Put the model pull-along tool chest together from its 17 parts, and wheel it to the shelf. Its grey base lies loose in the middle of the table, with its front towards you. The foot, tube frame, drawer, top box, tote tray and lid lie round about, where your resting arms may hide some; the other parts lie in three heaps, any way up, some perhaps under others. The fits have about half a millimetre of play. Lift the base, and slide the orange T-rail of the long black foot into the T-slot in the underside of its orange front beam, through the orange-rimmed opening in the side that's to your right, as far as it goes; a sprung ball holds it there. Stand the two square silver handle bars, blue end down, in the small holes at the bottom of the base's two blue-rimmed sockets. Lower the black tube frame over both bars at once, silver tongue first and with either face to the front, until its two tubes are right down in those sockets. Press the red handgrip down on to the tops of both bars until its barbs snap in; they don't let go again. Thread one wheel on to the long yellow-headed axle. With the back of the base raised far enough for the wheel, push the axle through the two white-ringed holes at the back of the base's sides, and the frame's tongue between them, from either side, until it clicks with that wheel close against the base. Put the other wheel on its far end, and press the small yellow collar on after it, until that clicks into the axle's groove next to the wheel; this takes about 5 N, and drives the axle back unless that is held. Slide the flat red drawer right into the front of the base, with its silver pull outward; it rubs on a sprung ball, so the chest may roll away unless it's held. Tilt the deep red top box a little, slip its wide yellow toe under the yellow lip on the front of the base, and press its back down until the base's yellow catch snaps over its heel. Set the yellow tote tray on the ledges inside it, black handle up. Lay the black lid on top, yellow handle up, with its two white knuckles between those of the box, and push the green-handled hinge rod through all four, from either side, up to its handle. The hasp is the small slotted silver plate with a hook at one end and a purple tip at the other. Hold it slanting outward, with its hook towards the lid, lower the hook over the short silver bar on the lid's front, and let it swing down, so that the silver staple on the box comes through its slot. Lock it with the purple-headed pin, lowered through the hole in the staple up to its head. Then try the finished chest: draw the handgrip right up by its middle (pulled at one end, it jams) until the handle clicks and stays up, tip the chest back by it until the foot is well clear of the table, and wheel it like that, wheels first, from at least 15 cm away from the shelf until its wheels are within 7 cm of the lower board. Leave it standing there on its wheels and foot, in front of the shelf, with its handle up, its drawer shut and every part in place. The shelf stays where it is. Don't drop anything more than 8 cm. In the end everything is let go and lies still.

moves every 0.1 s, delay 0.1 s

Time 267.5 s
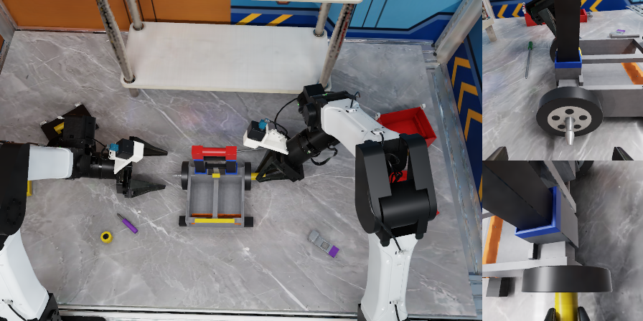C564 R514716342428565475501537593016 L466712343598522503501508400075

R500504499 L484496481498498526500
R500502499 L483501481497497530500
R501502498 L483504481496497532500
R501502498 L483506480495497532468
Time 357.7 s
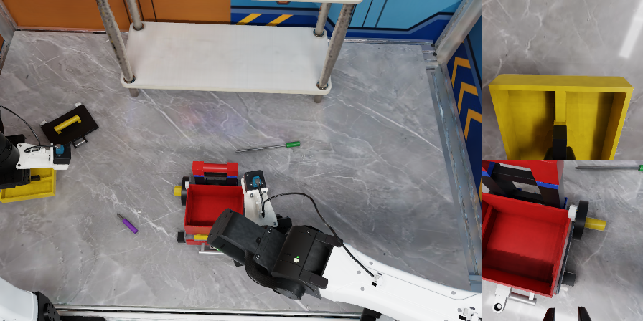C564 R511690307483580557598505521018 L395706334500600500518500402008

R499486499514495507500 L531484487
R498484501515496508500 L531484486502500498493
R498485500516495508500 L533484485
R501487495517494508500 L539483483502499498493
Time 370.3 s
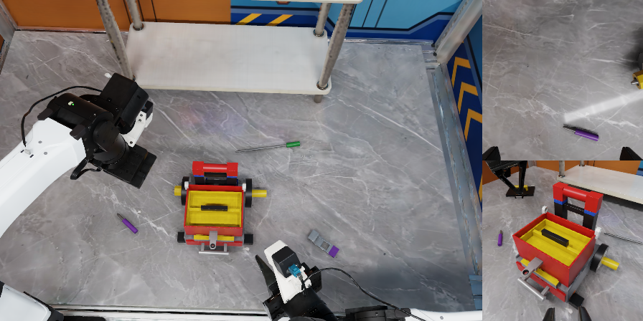C564 R515685293447532578583501556018 L447693337496598521591512461086

L466506534511473497500
L466508534510474498500
L466513533509473498500
L465516533508473498500
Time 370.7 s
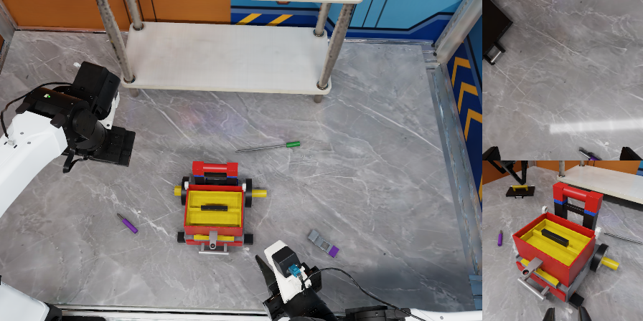C564 R515685293447532578583501556018 L437694346493596528599510489086

L464516533508473498500
L464514534509473499500
L464513534509473499500
L464510535510473499500
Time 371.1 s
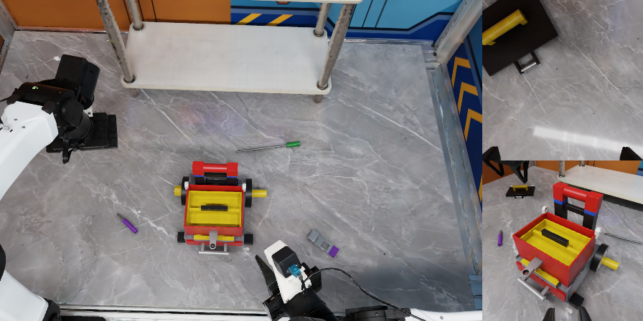C564 R515685293447532578583501556018 L426700354487595528598509516086

L465506536510474499500
L469502535511477499500
L474500531510480500500
L482499522508486500500
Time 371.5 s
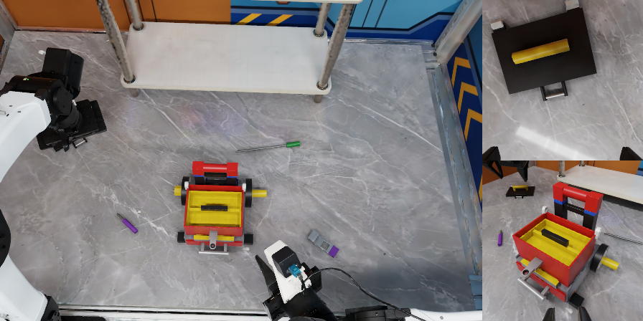C564 R515685293447532578583501556018 L417704362482594529591506540086

L484499519507488501500
L485499518506490501500
L484500518506490501500
L484500517506491501500
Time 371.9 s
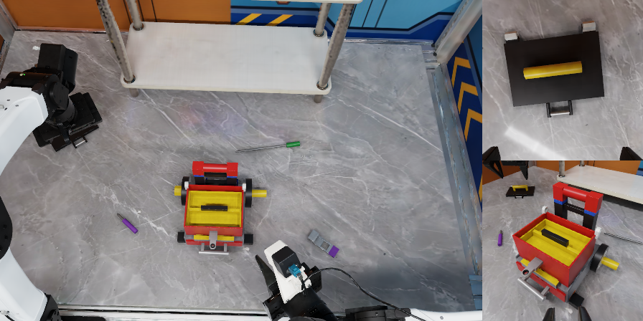C564 R515685293447532578583501556018 L413705365480593529586503550086

L486500515506492502500
L487499515505492502500
L487498516505493502500
L486499515505493502500
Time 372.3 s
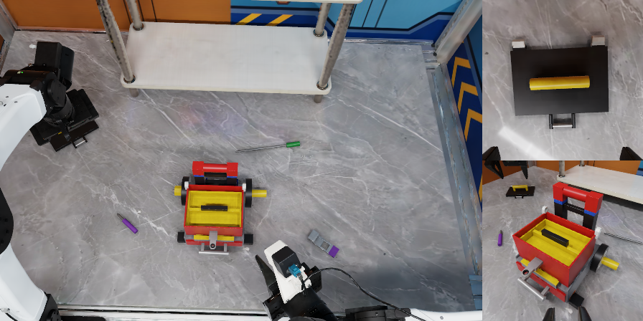C564 R515685293447532578583501556018 L411706368478593529583502556086

L488499512504494502500
L490499510504496502500
L492497509504497502500
L493497508504498502500
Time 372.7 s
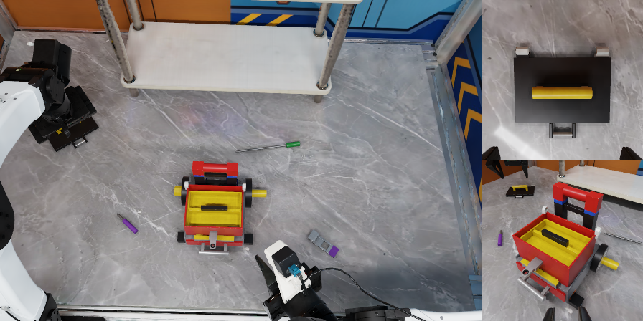C564 R515685293447532578583501556018 L409706369477593529580501559086

L493497508504498502500
L493497508504498502500
L494498507503499502500
L496499505
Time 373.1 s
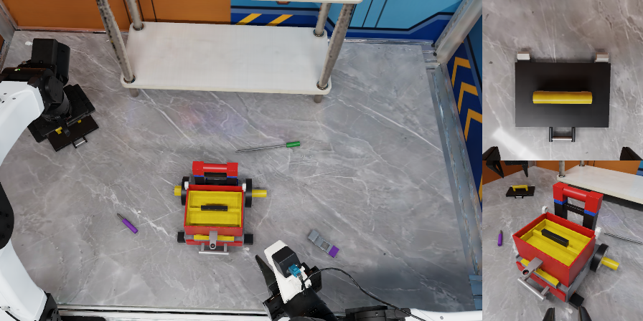C564 R515685293447532578583501556018 L408706370476592531580500560086

L498499503
hold
hold
hold
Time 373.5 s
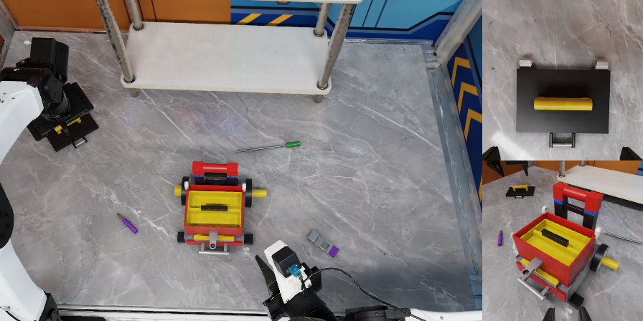C564 R515685293447532578583501556018 L408705371475591532579500561086

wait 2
L498513504
L495522507
L495526508
L495526506
L497523504
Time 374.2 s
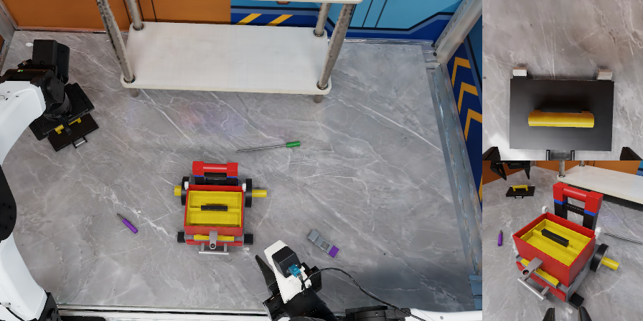C564 R515685293447532578583501556018 L406710374474591532579500562086

L498521502
L498519500
L499517499
L499516498
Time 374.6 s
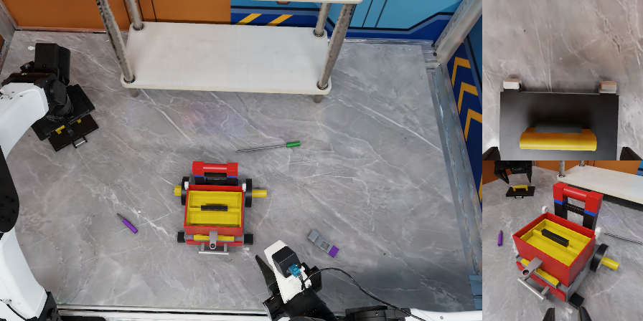C564 R515685293447532578583501556018 L405714377474591533579500562086

L500516497
L500517497
L500517496
L501516496497502499500
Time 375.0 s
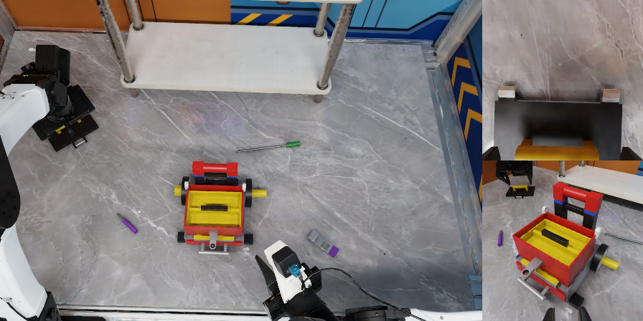C564 R515685293447532578583501556018 L404717378474590534579500562086

L501513494497502499500
L502511494
L503509494
L503509493
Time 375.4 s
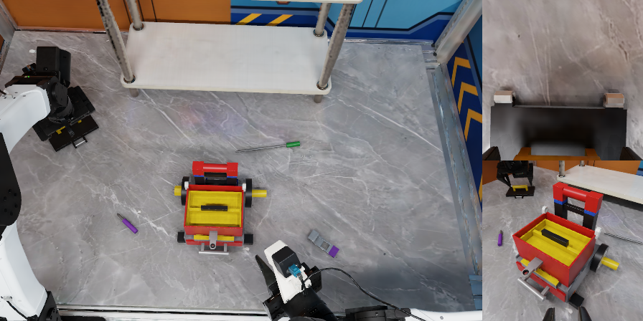C564 R515685293447532578583501556018 L403718378474590534579500561086

L503509493
L503509492
L503508493
L502505496
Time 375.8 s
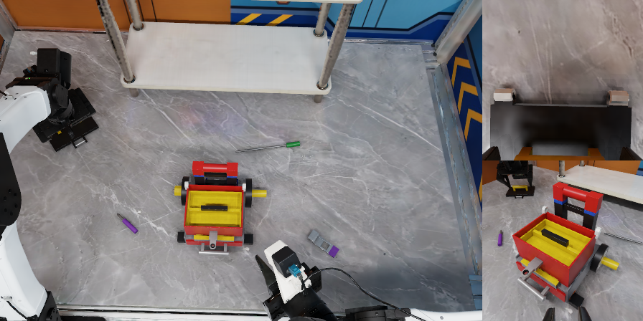C564 R515685293447532578583501556018 L403720377474591533579501561086

L502502499
hold
hold
hold
